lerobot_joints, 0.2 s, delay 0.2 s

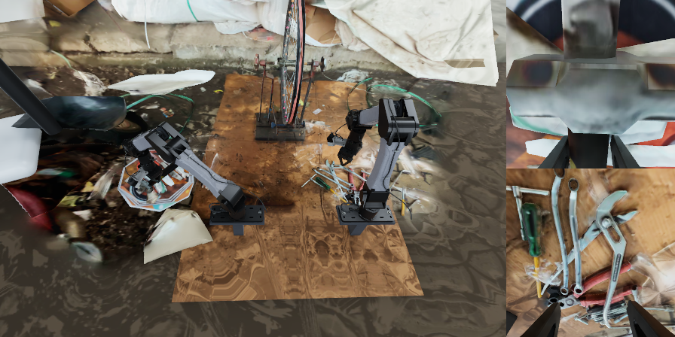R joints -1 106 58 -42 1 -51, 299 -247 130, -1 0 -100, 77 -64 0, 63. L joints 57 154 118 -52 1 -85, 262 667 31, 0 0 -100, 62 79 0, 39. Camera -496 191 1057, 62 0 -78, 0 -100 0
{"right_j1.pos": -0.5, "right_j2.pos": 105.8, "right_j3.pos": 57.9, "right_j4.pos": -41.8, "right_j5.pos": 0.8, "right_j6.pos": -50.6, "right_grip.pos": 69, "left_j1.pos": 57.5, "left_j2.pos": 154.4, "left_j3.pos": 117.7, "left_j4.pos": -52.4, "left_j5.pos": 0.6, "left_j6.pos": -84.5, "left_grip.pos": 43}

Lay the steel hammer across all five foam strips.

{"right_j1.pos": -0.5, "right_j2.pos": 105.8, "right_j3.pos": 57.9, "right_j4.pos": -41.8, "right_j5.pos": 0.8, "right_j6.pos": -50.6, "right_grip.pos": 68, "left_j1.pos": 57.4, "left_j2.pos": 155.2, "left_j3.pos": 117.4, "left_j4.pos": -51.1, "left_j5.pos": 0.4, "left_j6.pos": -84.6, "left_grip.pos": 58}
